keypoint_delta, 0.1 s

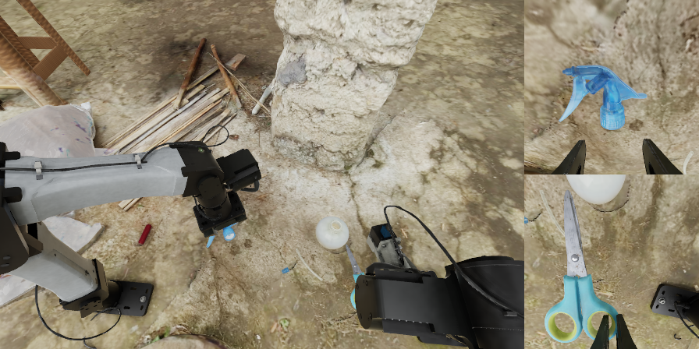R 202 483 43, -1 98 18, 98 -3 19, 8. L -110 556 203, 3 100 -8, 91 0 42, 52. Camera 622, -3 84 54, 100 4 0

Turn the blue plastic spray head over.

R506494500501498505485499502 L500504499494501496502499499
